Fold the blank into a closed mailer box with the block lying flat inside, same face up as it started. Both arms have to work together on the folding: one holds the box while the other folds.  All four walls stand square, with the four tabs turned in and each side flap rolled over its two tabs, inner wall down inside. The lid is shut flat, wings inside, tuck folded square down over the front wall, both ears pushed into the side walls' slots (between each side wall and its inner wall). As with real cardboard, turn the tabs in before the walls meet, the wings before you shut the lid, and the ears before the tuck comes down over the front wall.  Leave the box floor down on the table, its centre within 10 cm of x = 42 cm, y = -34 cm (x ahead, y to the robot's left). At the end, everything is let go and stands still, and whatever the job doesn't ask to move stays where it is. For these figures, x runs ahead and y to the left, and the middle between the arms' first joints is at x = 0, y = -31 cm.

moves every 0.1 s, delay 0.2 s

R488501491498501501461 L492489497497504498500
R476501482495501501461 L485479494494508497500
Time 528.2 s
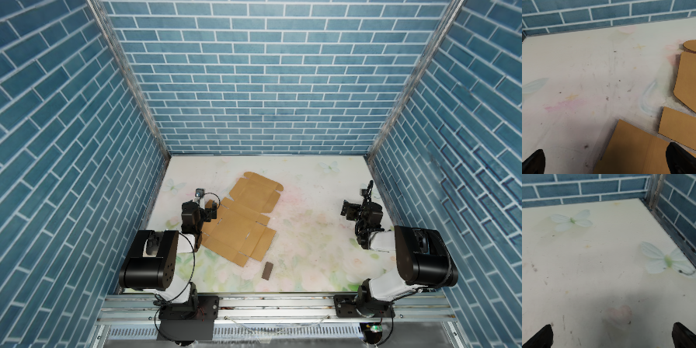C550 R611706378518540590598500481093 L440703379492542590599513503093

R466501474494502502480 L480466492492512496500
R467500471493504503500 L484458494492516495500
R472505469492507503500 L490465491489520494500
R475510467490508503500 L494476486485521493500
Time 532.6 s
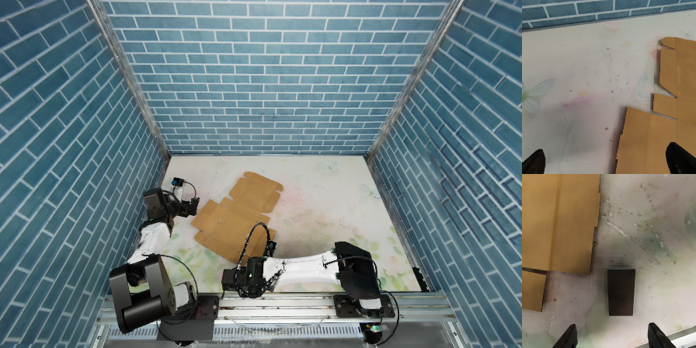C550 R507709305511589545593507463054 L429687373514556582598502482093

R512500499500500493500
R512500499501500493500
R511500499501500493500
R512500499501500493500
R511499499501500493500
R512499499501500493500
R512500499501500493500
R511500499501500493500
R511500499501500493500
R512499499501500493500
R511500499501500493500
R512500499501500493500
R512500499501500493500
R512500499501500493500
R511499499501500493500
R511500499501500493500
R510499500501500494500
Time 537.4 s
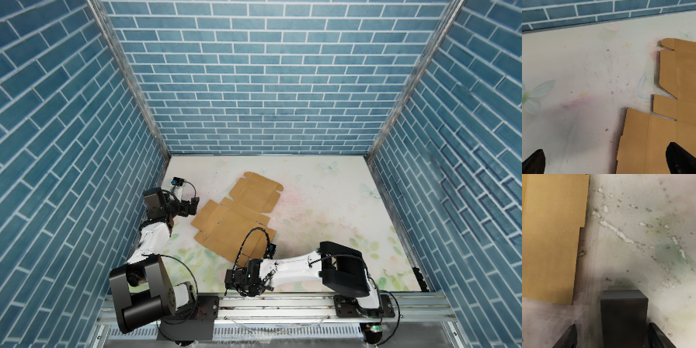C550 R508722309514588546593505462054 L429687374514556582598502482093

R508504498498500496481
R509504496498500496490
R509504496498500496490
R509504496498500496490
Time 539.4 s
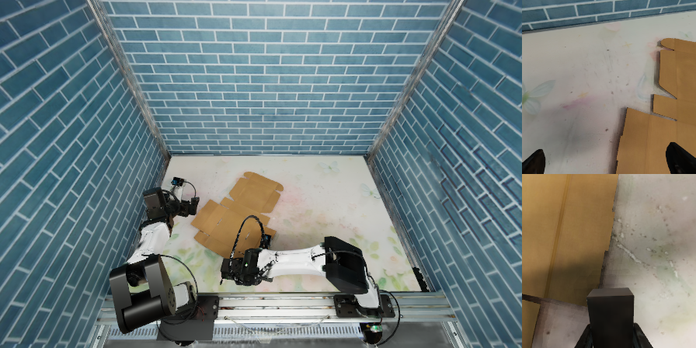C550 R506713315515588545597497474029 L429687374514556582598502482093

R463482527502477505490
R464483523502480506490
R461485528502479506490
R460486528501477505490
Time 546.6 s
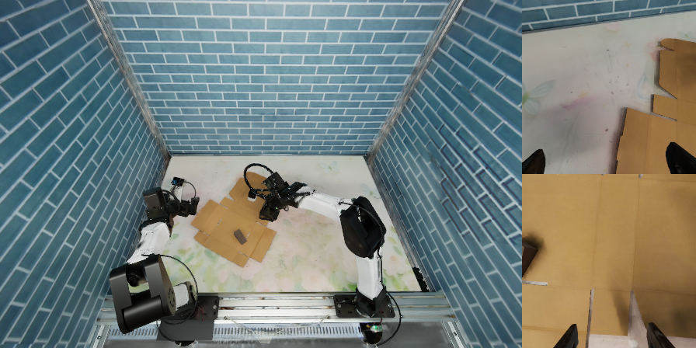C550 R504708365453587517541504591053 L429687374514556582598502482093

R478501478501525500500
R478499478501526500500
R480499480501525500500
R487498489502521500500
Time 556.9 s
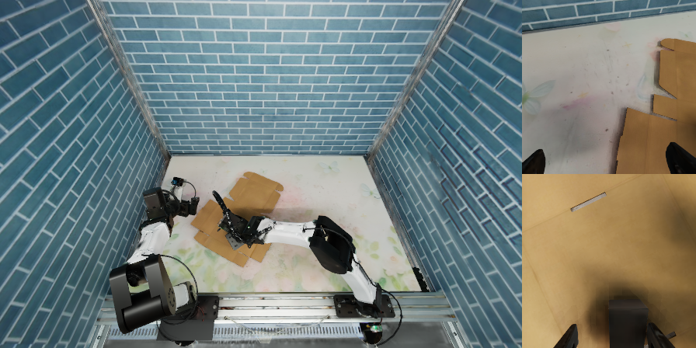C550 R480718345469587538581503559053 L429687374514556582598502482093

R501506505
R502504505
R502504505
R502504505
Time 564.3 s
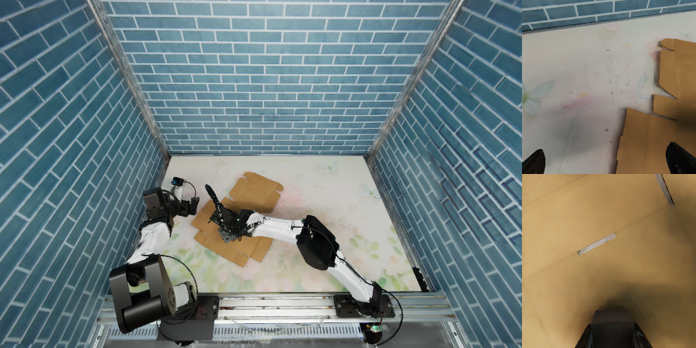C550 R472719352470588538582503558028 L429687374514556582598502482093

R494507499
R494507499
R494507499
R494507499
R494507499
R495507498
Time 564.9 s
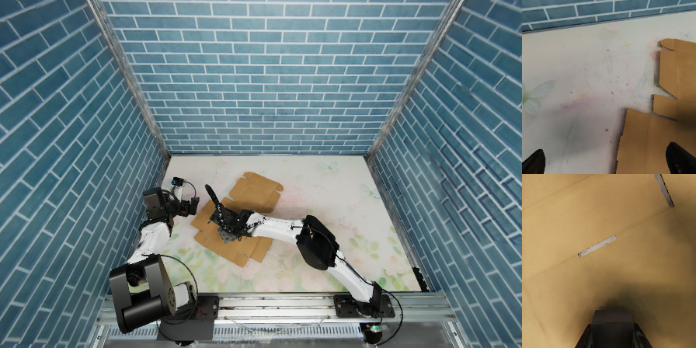C550 R471719353470587539582503558028 L429687374514556582598502482093

R497507497
R498507496
R498507496
R498507496
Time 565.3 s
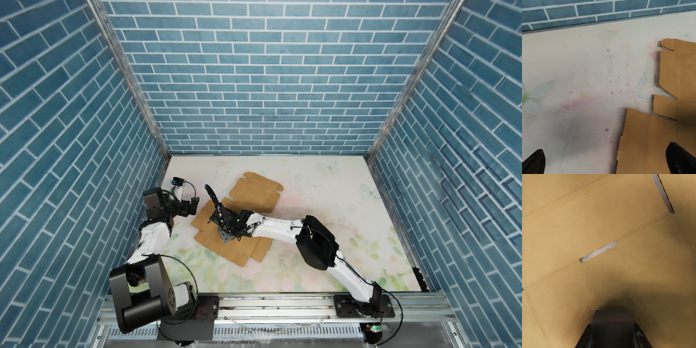C550 R471719353469586540582503557028 L429687374514556582598502482093

R498505497499500500514 L501500500500500500460
R497503497499500500514 L500500500500500500460
R497500498500500501511 L500501500500500500460
R495491498 L500501500500500500460
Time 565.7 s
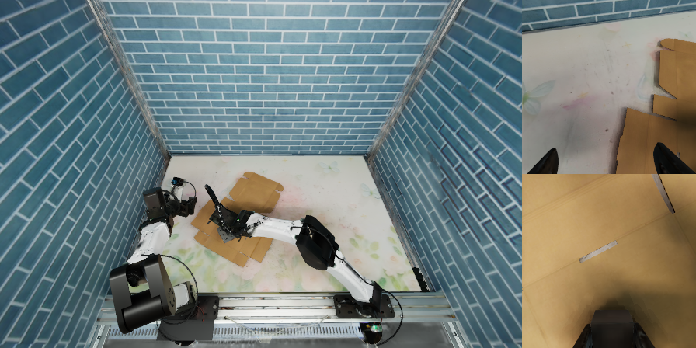C550 R471722353470587539582502557040 L429687374514556582598502482053

R495489499501500503500 L500500500500500500460
R494487499501500503500 L500500500500500500476
R494486500501500504500 L500500500500500500495
R493484500502500504500
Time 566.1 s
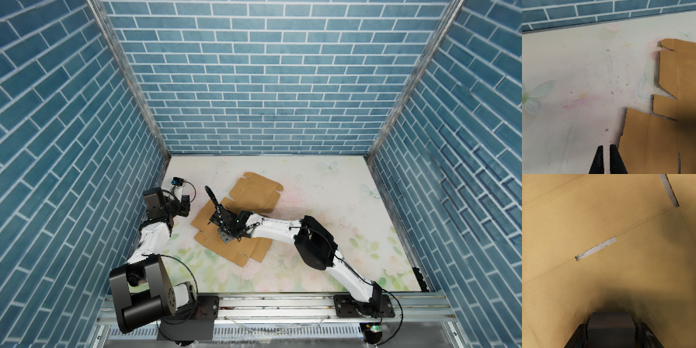C550 R471722353470587539582502557041 L429687374514556582598502482000

R493482501502500504500
R493480501502500505500
R492477502502500505500
R492474502502500505500
R493462501502500505500
R494451500502500505500
R494439499503500506500
R494430499503500507500
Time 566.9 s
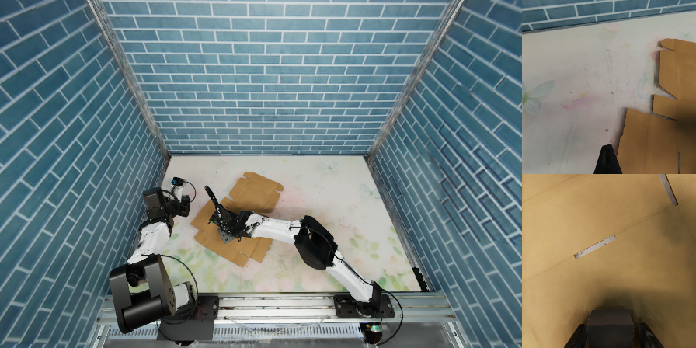C550 R472720353472588538582501557041 L429687374514556582598502482000

R501430502502503510500
R507430505500506513500
R517438512497511518500
R525449517495516522500
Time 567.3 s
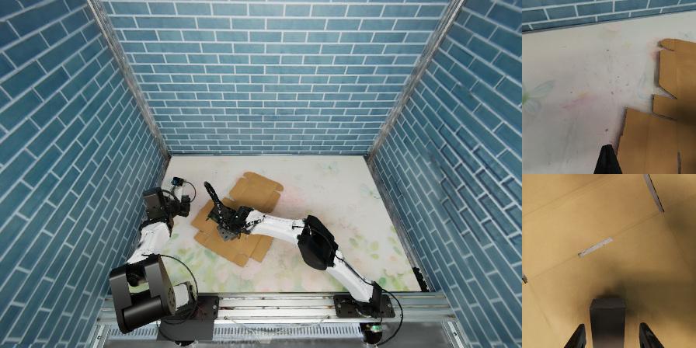C550 R474712353472588538584503555041 L429687374514556582598502482000

R527459521493518524500
R522461523493519527500
R515458523494519530500
R513456522495519531500
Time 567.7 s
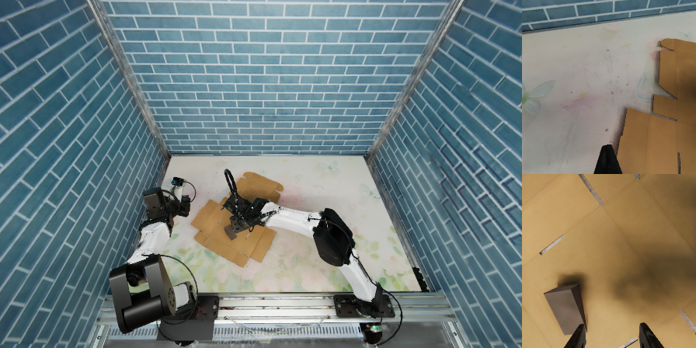C550 R487712357471589534591515538041 L429687374514556582598502482000

R512453522496518531500
R512453524496518531500
R513454524496518531500
R514455525496518530500
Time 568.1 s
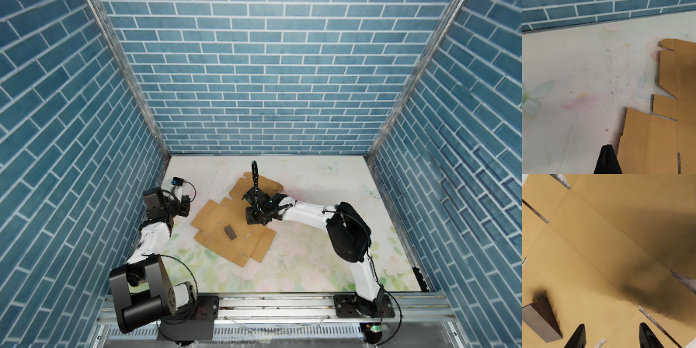C550 R498712362463587532593534515041 L429687374514556582598502482000

R511456522498516528500 L513508496498503501500
R507455521499515526500 L525515492497506501500
R504456518500512524500 L533520488495507502500
R504456518501511523500 L535524485495507502500
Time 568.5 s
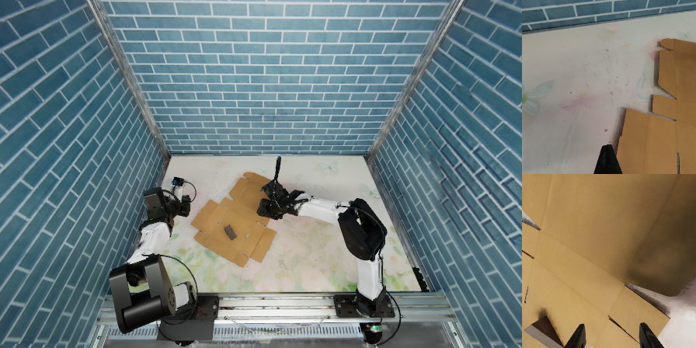C550 R507712368456583533587549491041 L432688373517556581598502479000

R508457519501512523500 L534521485496506503500
R508457519501511521500 L531520486497506503500
R507458519502511521500 L531519487497505503500
R506459519502510520500 L531519488497505503500
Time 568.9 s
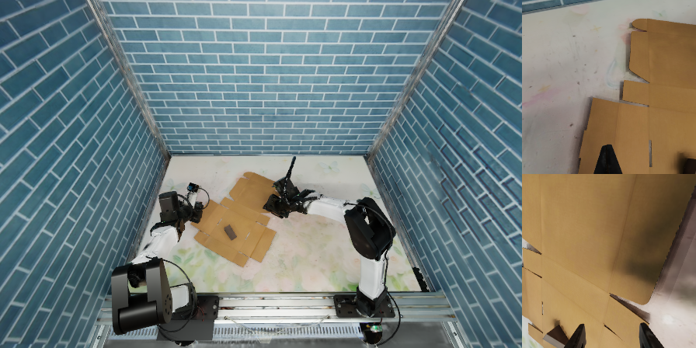C550 R513712372451580534577558474041 L445696368525562575595502468000

R505461517502509519500 L530518488497505503500
R499467515504506516500 L528518489497504503500
R493472512507503514500 L525517490497503503500
R488475509508501512500 L522517491497502502500
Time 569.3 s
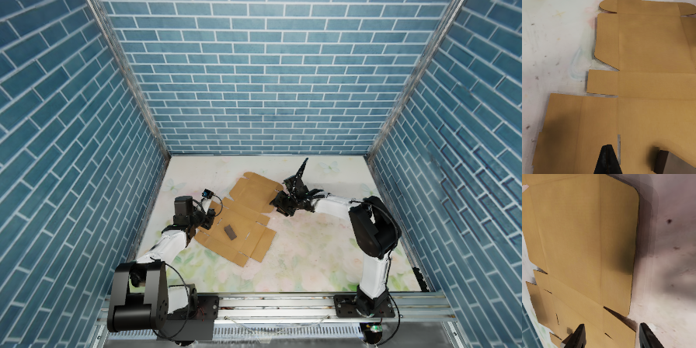C550 R518712375447577536567564461041 L456701364530565569591502459000

R488477509508500510500 L516517492497501502500
R488475511508500509500 L509515494497500502500
R488480510507499508500 L503511496
R489486508506499507500 L499508498
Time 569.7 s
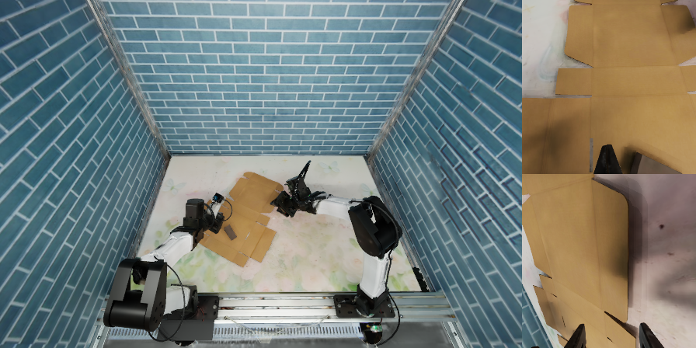C550 R518713376445574538563567461041 L463705362533567566589503454000

R490490507506499506500 L498507498
R491491506506499505500 L498507497
R490488507506499505500 L499507497
R489486508506499505500 L499508497
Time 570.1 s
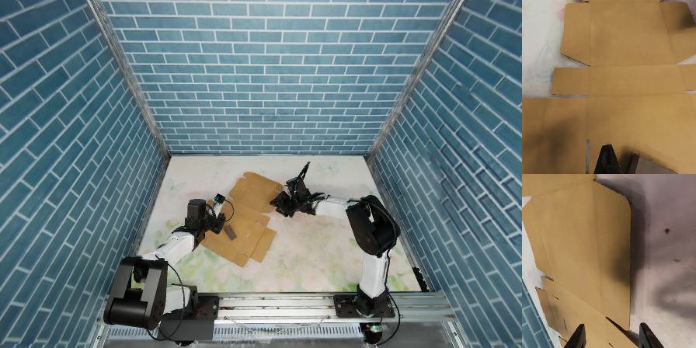C550 R517716376444573538562568461041 L463705362532567567589503454000

R489486508506499505500 L499507497
R489485508506499505500 L498507497
R490482507507499505500 L498507496
R490480507507499505500 L498507496
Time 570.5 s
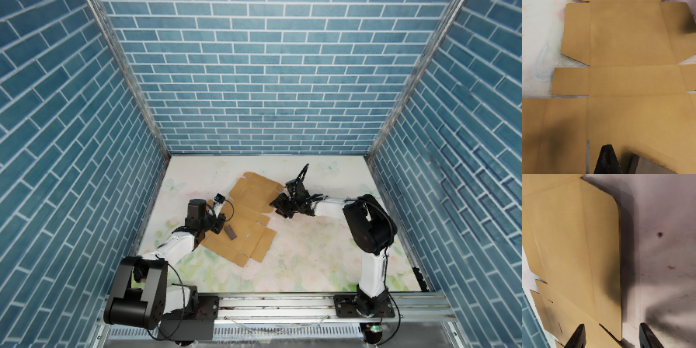C550 R517718377444574538562568461041 L463705362532567567589503454000

R490479507506499505500 L499507496
R491478507506499505500 L499507496
R491479507506499505500 L498507496
R490479506506499505500 L498507496
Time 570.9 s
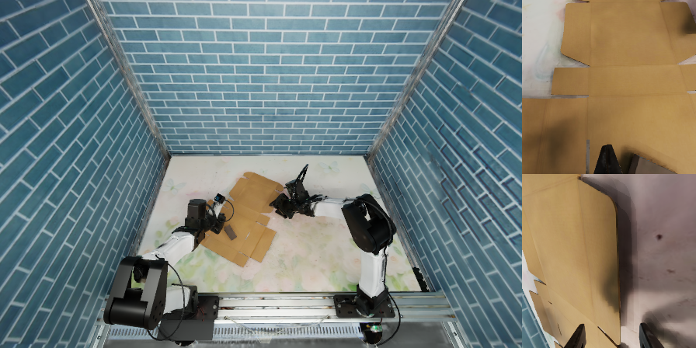C550 R517718377444573539562568461041 L463705362532567567589503454000

R490479506506499505500 L498507497
R490479506506499505500 L498507496
R491479506506499505500 L498507496
R491479506506499505500 L498507496
R491479506506498505500 L498507496
R491480505506498505500 L498507496
R491480505506498505500 L499506497
R491480505506498505500 L499503499
R491479505506498505500
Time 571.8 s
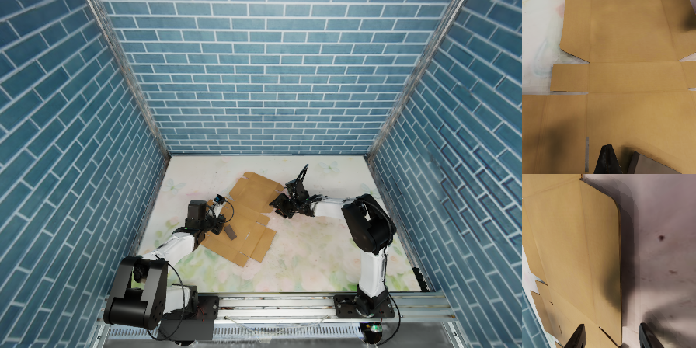C550 R517718377444573539561569461041 L463706361531568566589503455000

R491479505506498505500
R491480505505499504500
R492481504505499504500
R493481504505499504500
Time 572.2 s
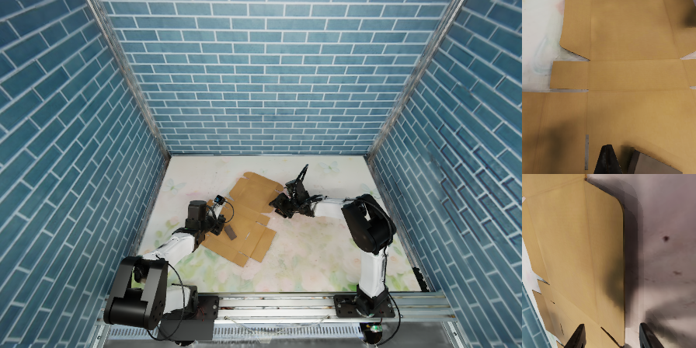C550 R516718377443572540561569462041 L463706361531569566589503455000

R493481505504499503500
R493482504504499503500
R493482504504499503500
R493482504504499503500
R494482504504499503500
R494482504504499503500
R496484504504499502500
R499487503503499501500
R500489503502499500500
R500489502
R498489502
R498487503503498500500
R497487504504498501500
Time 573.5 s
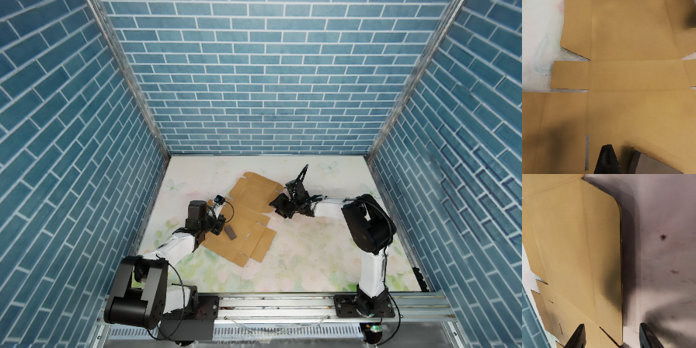C550 R517718377443573539561569461041 L463706361531569566589503455000

R497486504504498501500
R497486505504499501500
R497486505504499501500
R497486505504499501500
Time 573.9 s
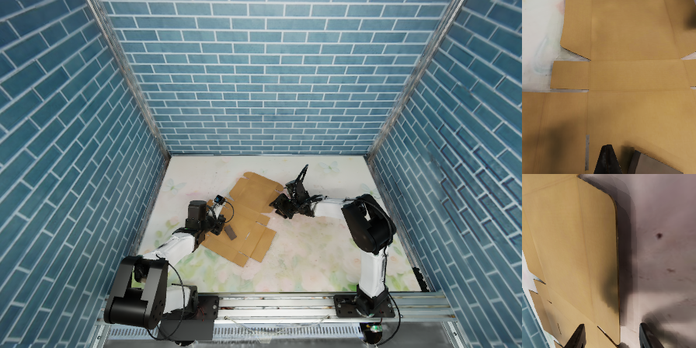C550 R517719377443573538562568461041 L463706361531569566589503455000

R497486505504499501500
R497486505504499501500
R497486505504499501500
R497486504503499501500
R497488503503499501500
R498490502
R499492501
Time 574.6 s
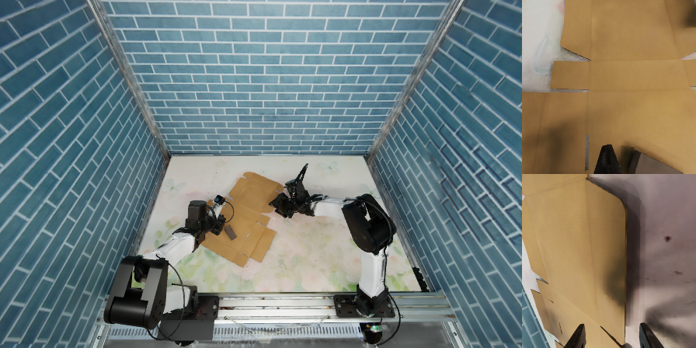C550 R516717378443572539562569463041 L463706361531569566589503455000

R499492501
R499492501
R499492501
R499492501
R499493501
R499495501
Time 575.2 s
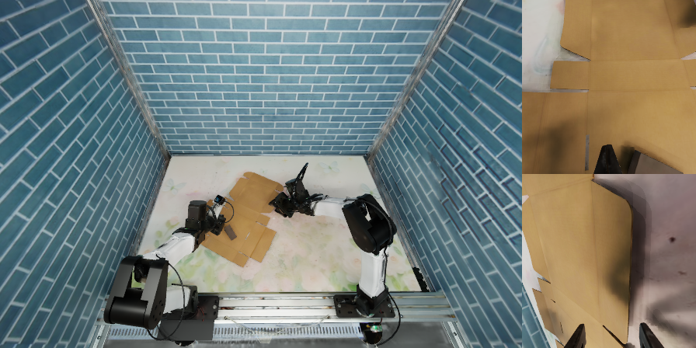C550 R516716378443572539562569464041 L463706361531569566589503455000

hold
hold
hold
hold
